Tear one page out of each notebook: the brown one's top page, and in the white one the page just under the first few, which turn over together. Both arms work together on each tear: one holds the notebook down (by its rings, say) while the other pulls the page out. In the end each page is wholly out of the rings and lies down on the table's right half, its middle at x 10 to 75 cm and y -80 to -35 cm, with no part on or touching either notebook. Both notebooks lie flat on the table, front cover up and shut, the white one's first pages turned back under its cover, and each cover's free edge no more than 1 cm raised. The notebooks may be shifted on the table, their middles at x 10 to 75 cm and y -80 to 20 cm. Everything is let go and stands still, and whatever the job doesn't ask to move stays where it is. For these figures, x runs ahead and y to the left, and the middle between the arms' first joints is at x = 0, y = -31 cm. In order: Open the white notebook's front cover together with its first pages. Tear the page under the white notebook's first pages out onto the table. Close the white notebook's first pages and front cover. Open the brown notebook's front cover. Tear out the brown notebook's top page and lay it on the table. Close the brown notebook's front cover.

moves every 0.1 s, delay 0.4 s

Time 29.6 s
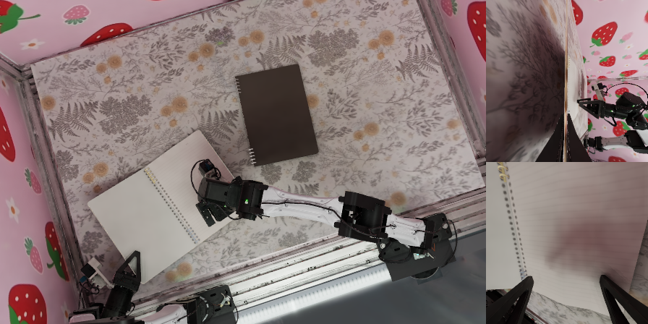C583 R484850262462593498578533554095 L433841230529529591529406520004

R507507502500501497500 L501504499
R507507501500501497500 L501503499
R507507501500501497500 L501503499
R507507501500501497500 L501503499
R506507501500501497500 L501503499
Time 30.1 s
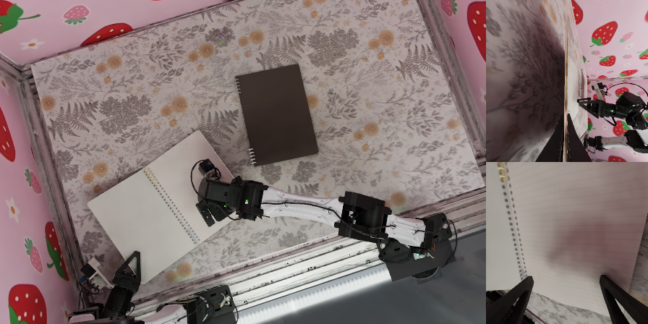C583 R484850262462593498578533554095 L433841230529529591529406520004

R506507501500501497500 L501503499
R507507501500501496500 L502502499
R507507501500501496500 L502502499
R507507501500501496500 L502502499
R507507501499501496500 L502502499
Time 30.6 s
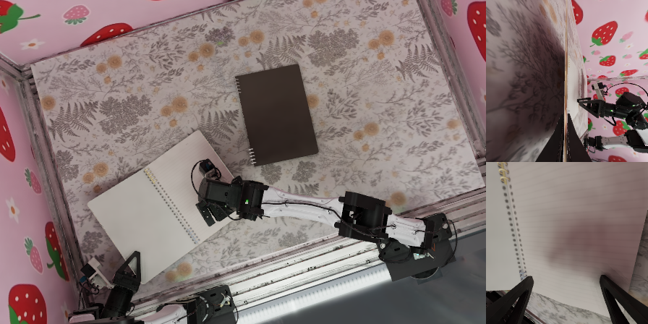C583 R484850262462592499578533554095 L433842230529529591529406520004

R506507500499501497500 L502502499
R506506500499501497500 L502502499
R506506500499501497500 L502502499
R499506498500497497500 L502502499
R492506495500493497500 L501502499
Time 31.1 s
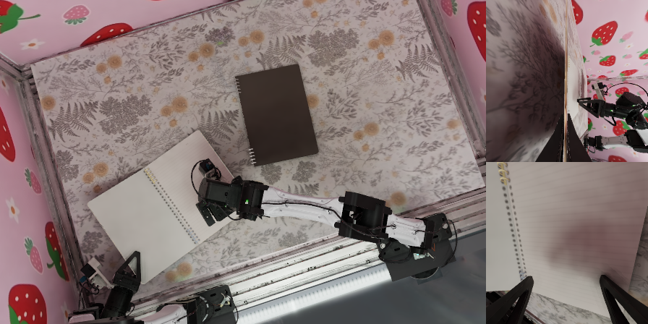C583 R484850262462592499578532554095 L433842230529529591529406520004

R487507491500493498484 L501502499
R484508487500494499484 L501502500
R481508486499495501473 L501502500
R476507481498495503480 L501502500
R475507478497495504471 L501502500
R475507477497496504480 L501502500
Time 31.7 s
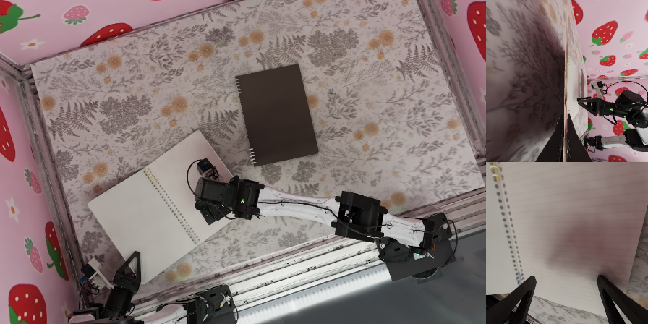C583 R484851263467595500579527555080 L433842230529529591529406520004

R479508478495496506472 L501502500
R485512480493497506481 L501502500
R490512484491498507475 L501502500
R495511488490498507484 L501502500
R499507490490498508483 L501502500
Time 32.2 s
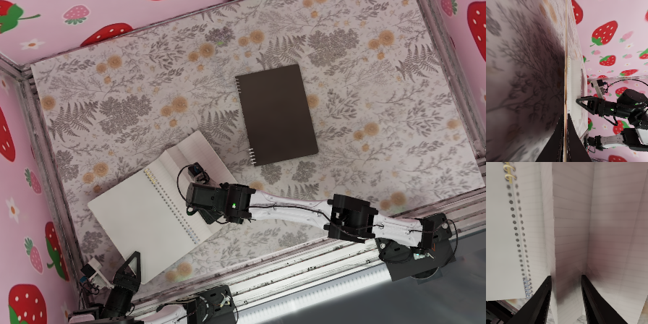C583 R476851259464593500577530557034 L433842230529529591529406520004

R504501494490498508492
R505500496490498508500
R505499495490496508500
R508498498492496506500
R512497500493496505500
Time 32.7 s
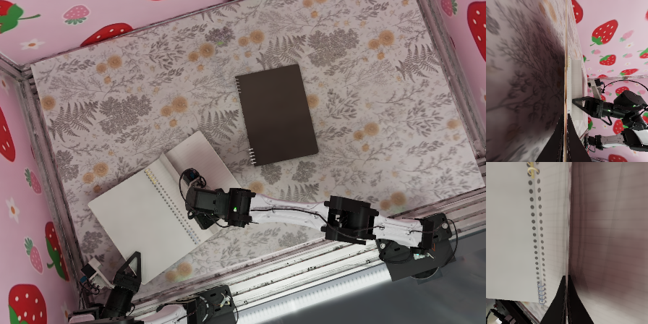C583 R472853256450586490571547553002 L434842230530529591529407520004

R518496505495496502500
R524496510497496500500
R532492517500496496500
R539488524502497493500 L497501501
R540477528506499489500 L496500501
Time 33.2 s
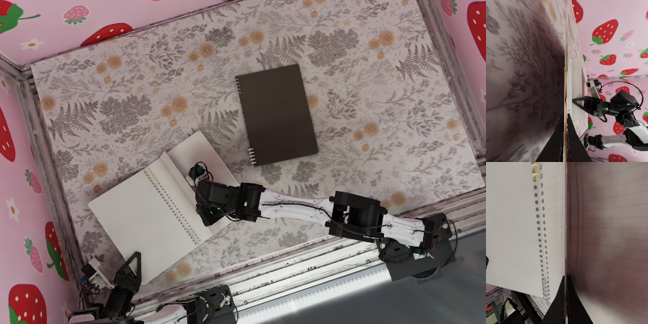C583 R473852256441579483565559548001 L434842230531529590529407520004

R537465526508500487500 L496500501
R532453524511500485500 L496500501
R527442521513500485500 L496500502
R517447512510498491500 L496500502
R508456505506497498500 L496500502
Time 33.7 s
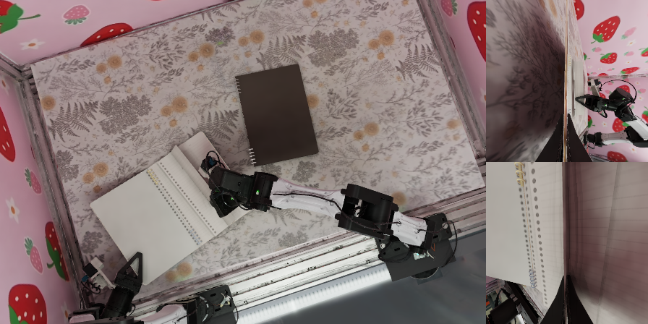C583 R485852263450585485569550553001 L435842229532530590529407521004

R502466501503497502500 L495500501
R496467499502497506500 L495500501
R489464499502497509500 L495500501
R486463499502497511500 L496500502
R485465500502498511500 L496500502
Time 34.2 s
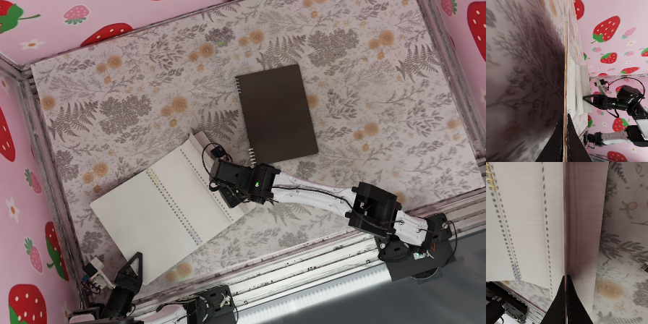C583 R495847269470595494579528555001 L435842229532530590529407521004

R487470500501498509500 L496500502
R490482500500499506500 L495500501
R495496499 L495500501
R499505498 L495500501
R500506498 L496500502
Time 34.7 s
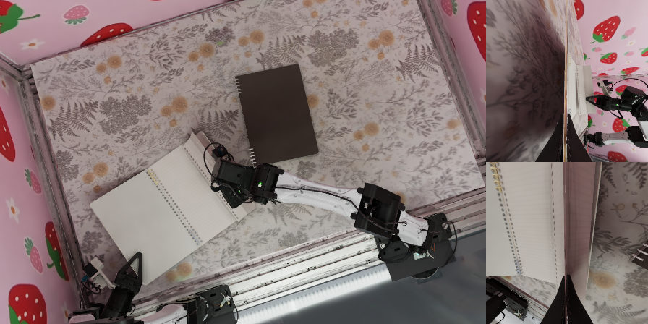C583 R492838270464593496576532557001 L435842229532530590529407521004

R500505499 L496500502
R500506499 L496500502
R500506499 L495500501
R500505500 L495500501
R501506500 L495500501
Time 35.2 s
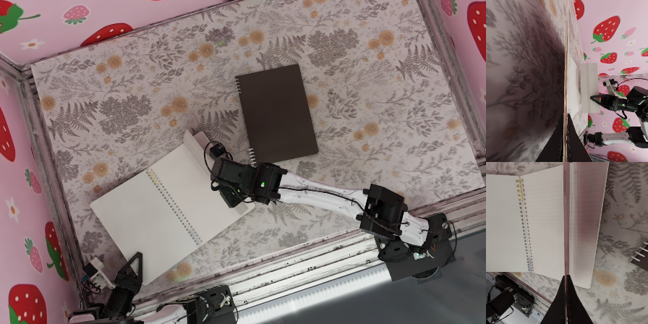C583 R492836269462592495575534557001 L435842229532530590529407521004

R501506500 L496500502
R501506500 L496500502
R501506499 L496500502
R502505499 L495500501
R502505499 L495500501
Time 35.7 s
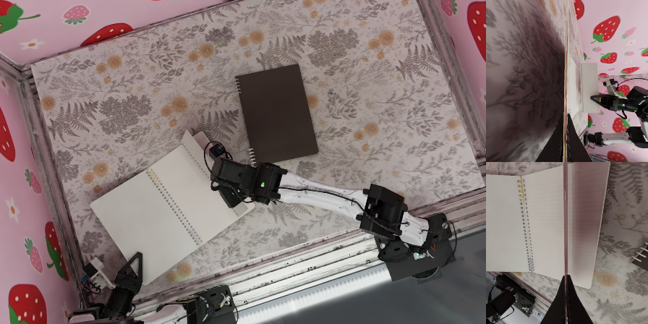C583 R491836269462592495575534557001 L435842229532530590529407521004

R501505500 L496500501
R501504500 L496500502
R500502500 L496500502
L496500502
L495500501
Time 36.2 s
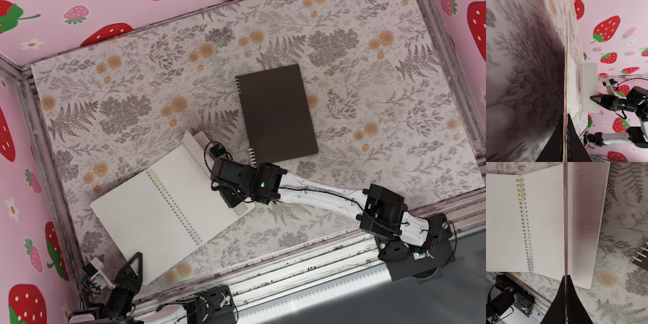C583 R492837269462593495575534557001 L435842229532530590529407521004

L495500501
R514498502501503499500 L500494502497499505497
R529497504502506497500 L505487504493500509497
R542494505503507496500 L506484504491500511497
R544480508504508499500 L505484505491499511497
R543475511504508501500 L503488506493498508497
R529475513505507502500 L501493505495497505497
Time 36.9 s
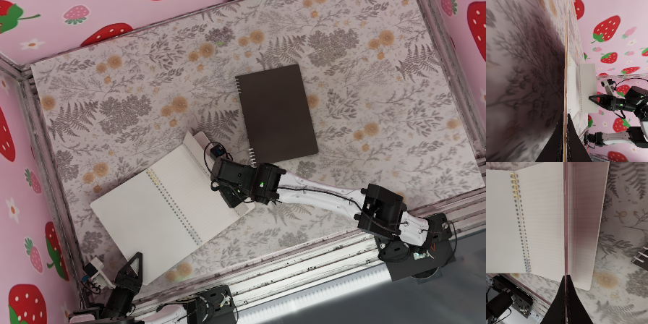C583 R495842268467594495577530556001 L436841229531533589532408523004

R529479513505506502500 L501493505495497505497
R533483511505506501500 L502493506495497505497
R544486510505507499500 L503491506494497507497
R533483510505506500500 L502493505495496505497
R532482511505506501500 L502494505495496504497
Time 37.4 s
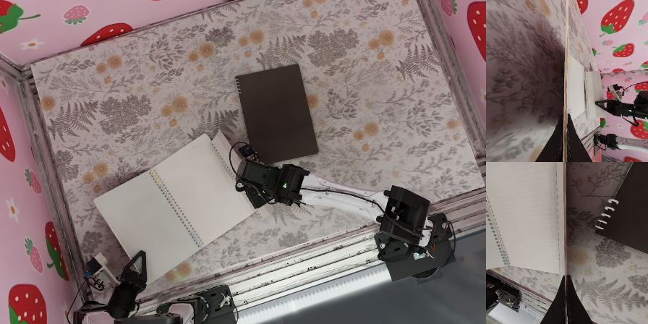C583 R511839270470595498582527550001 L438835231528545585545416530004

R536485511505506500500 L503494505495496505497
R546488510505507498500 L504492506494496506497
R535487510505506499500 L503495505495496504497
R535487509505505499500 L503495505495496504497
R539490509505505498500 L504495505495496504497
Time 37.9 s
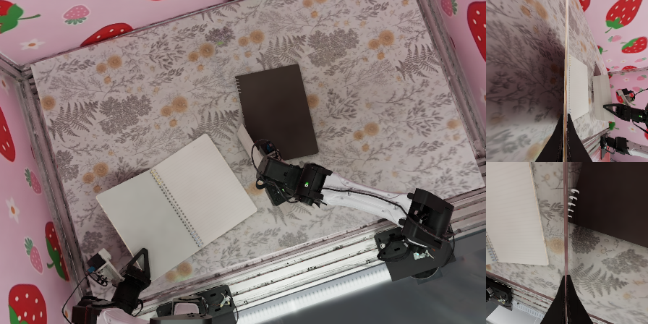C583 R527839271474597501587522544001 L441831233522555580555425536004

R548492509505506497500 L505494506493495505497
R538490508505505497500 L504496504495495503497
R537490508505504497500 L504497504495495503497
R540493508505504497500 L506497505495495503497
R550495507504505495500 L506496505493495504497
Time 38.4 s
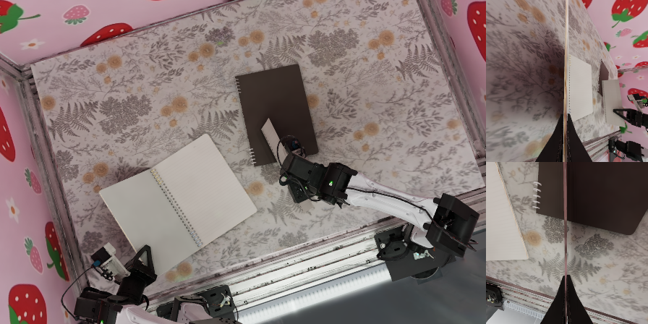C583 R540838273477597505590520538001 L443827235517562576563433540004

R541494507504503496500 L505498504494494502497
R539493506504503496500 L504498504494494502497
R542496505504502496500 L505497504494494503497
R550498505504503495500 L507496504493494504497
R541496505504502495500 L505498502494493502497
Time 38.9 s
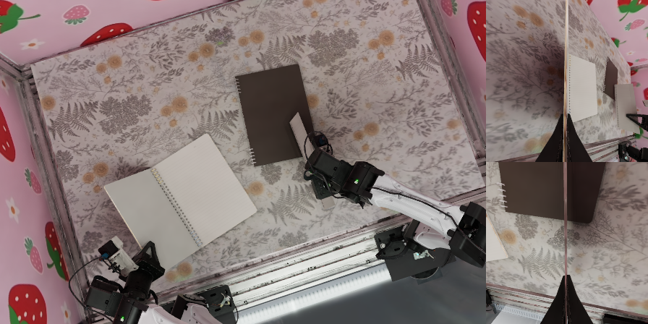C583 R556836276480598509594516531001 L446824237510569571570444544004

R540496504504502495500 L505499502494493502497
R542498504504502494500 L507499502494493502497
R550500503504503494500 L508499502493493503497
R541499503504502495500 L506501499494492500497
R540500502503501495500 L507501499493492500497
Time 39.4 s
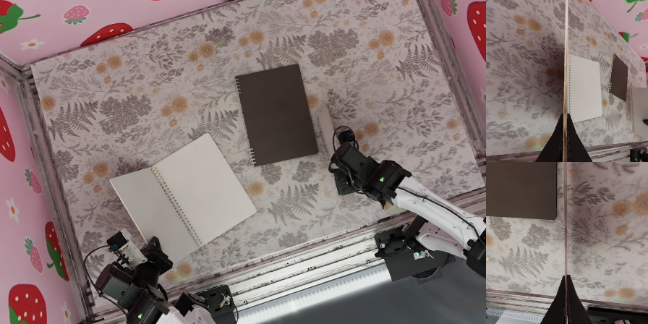C583 R568836278484598512596513526001 L448822240503574567576454547004

R542501503503501494500 L511502498492491499497
R549502503503502493500 L517503498491492498497
R539500501503500494500 L518505494492492494497
R538501500503499494500 L519506493492491492497
R540503500502499494500 L521506494492492492497
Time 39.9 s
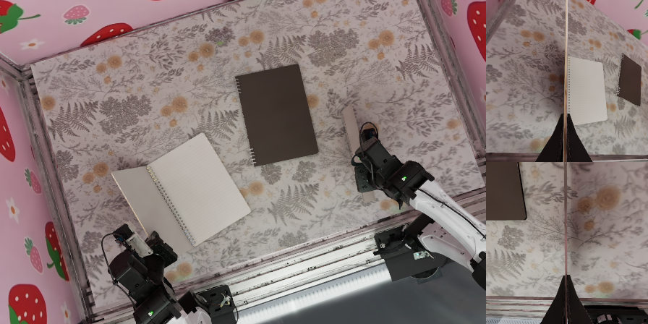C583 R585838280489598515598508517001 L449819244489577562583472549004

R548505501502501494500 L525505496491493493497
R537503499502499495500 L524506495493494490497
R518508497501496496500 L526506495492493491497
R503513496501494497500 L529505497491492493497
R493517496501495498500 L533505499489493495497
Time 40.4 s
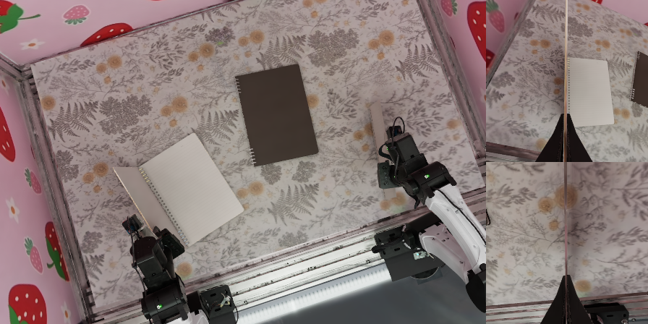C583 R602840282495598518600503508001 L451818247477580556584488552004

R488515498502497498500 L532505498489492494497
R488513497 L527505493492491490497
R491511498 L525506489492490489497
R495513499501503498500 L524508486492491488497
R497510499501503498500 L523507486492491488497
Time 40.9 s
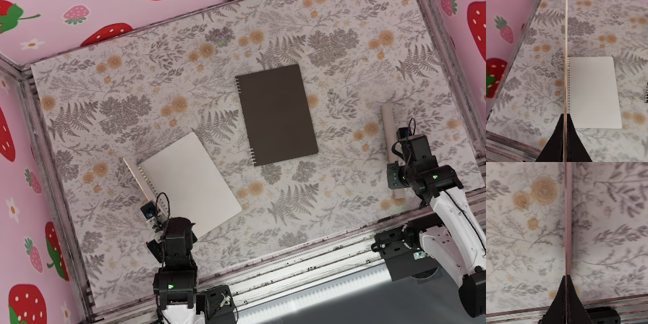C583 R602844282495598519599502514001 L455817252465580548585506553004

R496506501502502499500 L523508486492492488497
R496504501503502499500 L522508485493492487497
R497505500502502499500 L519508483494492486497
R498506500 L517508481495492484497
R499505500 L515508480495493484497
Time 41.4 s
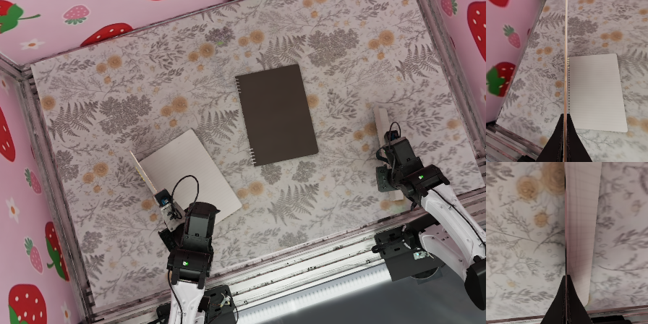C583 R598849280496598517599502514001 L459817255457580542583516554004

R501503500502501498540 L515508480495493484523
R502501500502501498540 L515508481495494484523
R503500500502501498540 L516508481495494483516
R504499500502501498540 L517512479493495483500
R504499499501500498540 L517515479492496484500
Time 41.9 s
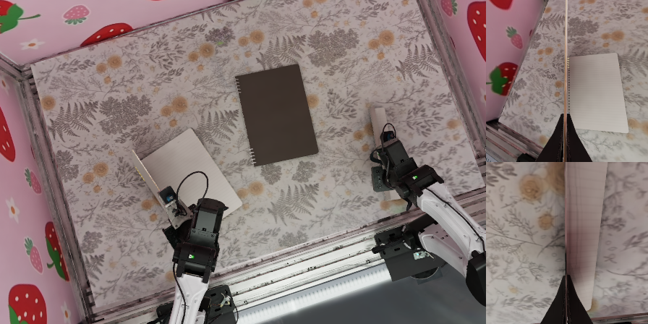C583 R595851280496598517599502513016 L459817256454579541581518555010

R503499499501500499528 L516516481492498485500
R502499499501500499513 L515514485493499487500
L513512489494500489500
L511509493496501492500
L509507496497501494500
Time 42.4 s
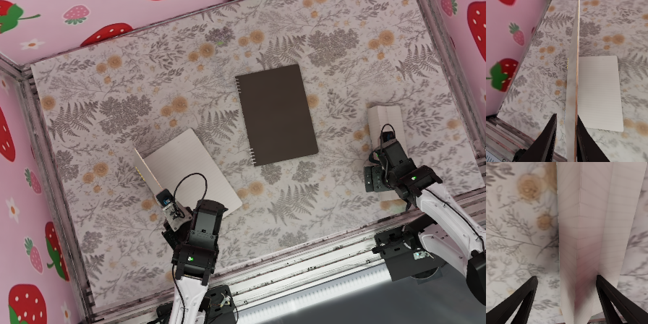C583 R596851281497598518599500512093 L460816253457581539579513560026

L506505499498501496500
L504503500
L502502501
hold
hold
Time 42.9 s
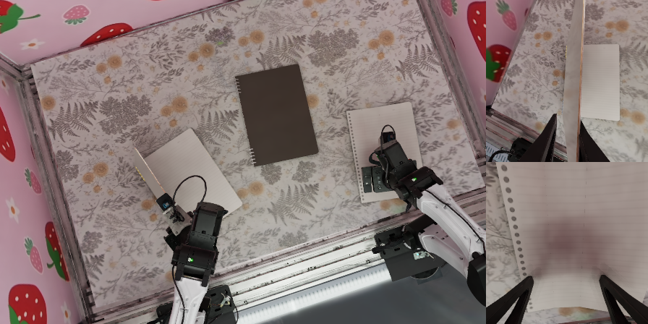C583 R596851280498598519599500513095 L463819251463586535579510560026

hold
hold
hold
hold
hold
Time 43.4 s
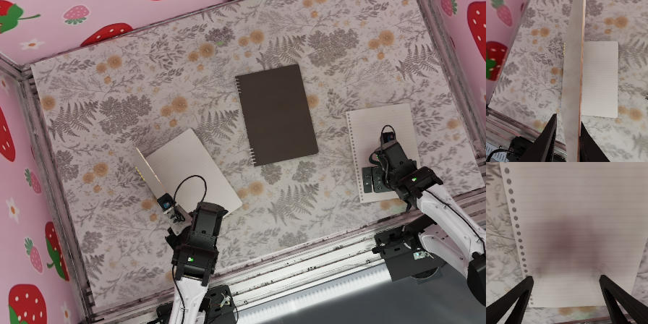C583 R596851280498598519599500513095 L464819250464587535580509560026

hold
hold
hold
hold
R502487495 L500499502505503502507
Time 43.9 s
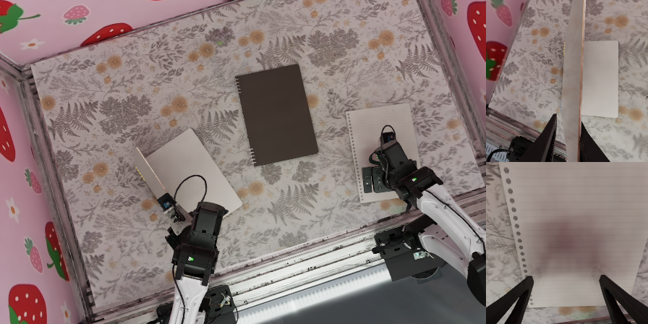C583 R596851280498598519599500512095 L464819251464587535580509559027

R505475490 L502499502510505503507
R490470491500499504500 L502499502510505501506
R474473493498497506500 L500498502508503499500
R465482494495497507500 L499498504505501497500
R461485494494498508500 L500501503504501496500
R458486495494499509500 L500503501503500495500
R454484496495499510500 L501503500503500494500
R465486499497500509500 L502503500502501495500
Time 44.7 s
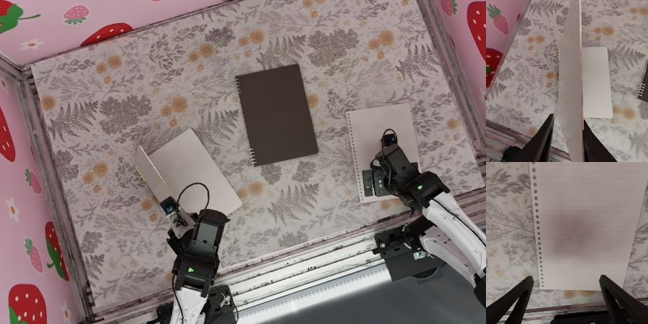C583 R590842278492598519598504517095 L465818252466582546583502556035

R464487500497500509496 L502503500502501494500
R461487500497500509500 L502503500503501493500
R451484500497498511500 L501503499503501493500
R461486501498499510500 L502503499502501494500
R460487501498499510500 L503503500502501494500
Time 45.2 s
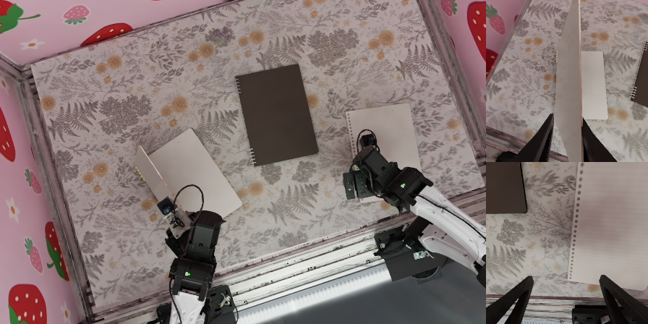C583 R577838276485598514597512520093 L465817253470582549582496556035

R458487500497499510500 L502503501502501494500
R449485500497497511500 L502502501503501493500
R459487502497498510500 L502502500503501494500
R459487501497498511500 L503502500503502494500
R456487500497498511500 L503503501503502494500
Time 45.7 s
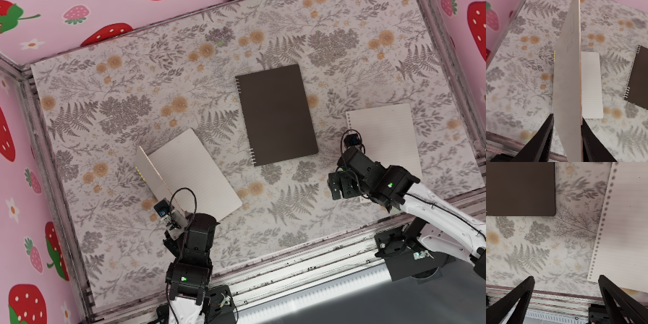C583 R564834275477597510595520523092 L464817253474582552582490557035

R447486499497497512500 L502503501504502493500
R457488500498497510500 L502502501503502494500
R457488501498498511495 L503502501503502494500
R455487500497498511495 L504501502503502494500
R446485500497496512500 L503501502504502493500
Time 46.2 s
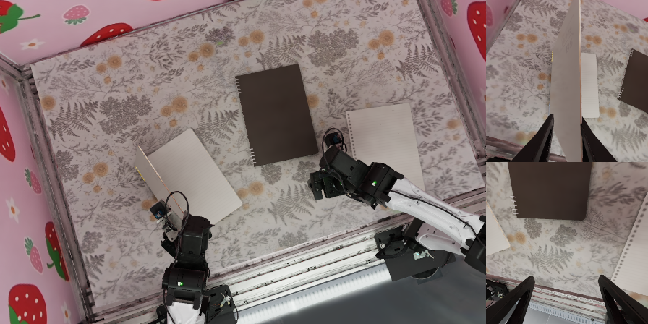C583 R551831274469595507593528525092 L464817253478581554581484556035

R457488500497497510500 L503501502503502494500
R457488500497497511500 L503501502504502494500
R455488498497497511500 L504502502504502494500
R446486498497495512500 L503501502504502493500
R456488498497496511500 L503501502504502495500
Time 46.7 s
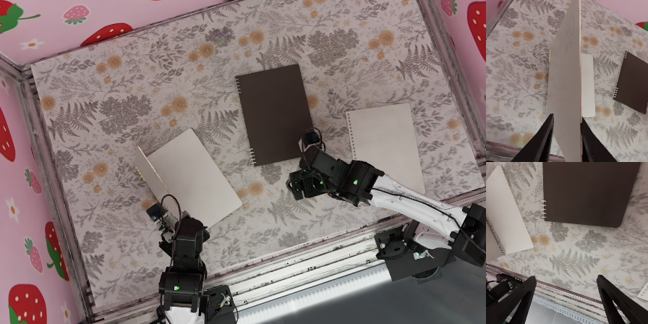C583 R536828274460592503589537527088 L464816253483580557580477556035

R456489499497496511500 L503501503504502494500
R454488498497496511500 L504501503504502494500
R445487497497495512500 L503500503505502493500
R456489497497496511500 L503500503504502495500
R457489497497496511494 L503500503504502494500
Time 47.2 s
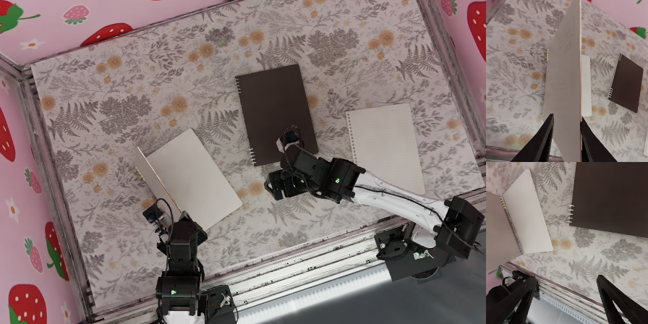C583 R524825274454589500585545528088 L464816253487579560579472555035

R454488498497496511494 L504500503505502494500
R444486497497495512500 L503499503506502493500
R455489497497496511500 L504500502504503495500
R457490496497496511500 L504499503504503494500
R455489496497496511500 L504499504505503494500
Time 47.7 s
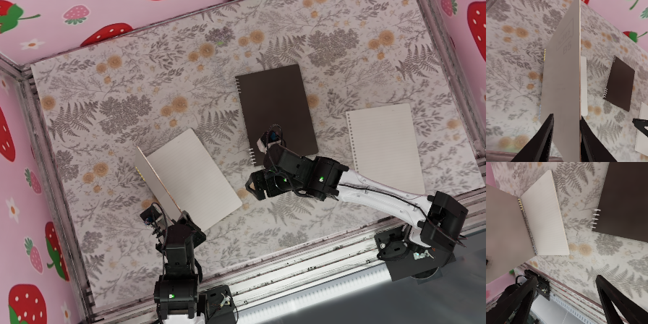C583 R508823273446584495579553530082 L464815253491577563576464554035

R445486496497495513500 L503499504506502493500
R456489496497495511500 L504499503505503495500
R457490495497495510500 L504499503505503495500
R455489495496495511500 L504499504505503494500
R447487494496494512500 L503498504506502493500
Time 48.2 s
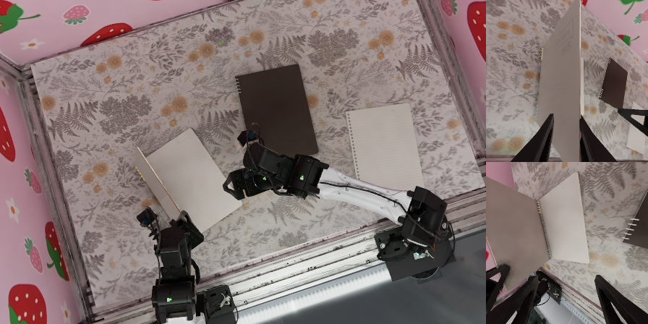C583 R495820272439579492574560531082 L464815253495575566574459553035

R460492493497495510500 L504498504505503495500
R460492493497495510495 L504498504506503495500
R457491493497495510495 L504498504506503494500
R447487494497494512500 L503498503507502494500
R460492494497494509500 L504498503505503495500
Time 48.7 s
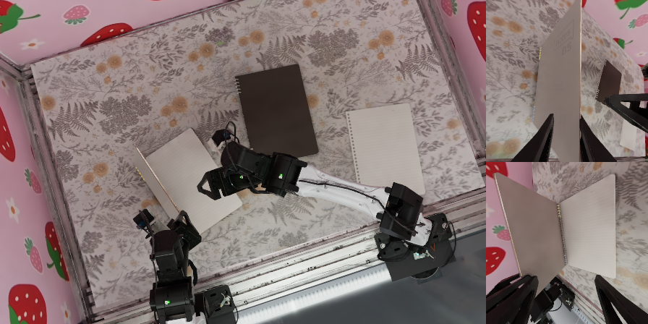C583 R480817271432573487567568531082 L463815253498573568572454552035

R462495492496494509500 L505497504506503495500
R461494492496494508500 L504497504506503494500
R452492491496494510500 L503497504507503494500
R465497490496494507500 L503497504506503495500
R482504490496495503500 L506494505509503490518
